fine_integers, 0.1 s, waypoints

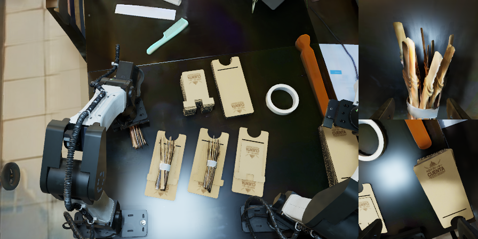R 210 -382 176, 11 -8 -99, -36 -93 3, 89. L 293 177 23, 3 0 -100, 29 -96 1, 57. Camera -17 43 918, 33 -1 -94, -4 -100 0
21040,-38192,17577,30307,-5583,1941,8909,29303,17712,2280,31009,4572,503,5699

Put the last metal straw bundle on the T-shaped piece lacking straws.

20955,-37812,18120,30642,-5305,2076,9020,28754,17519,1456,31139,4311,111,5790
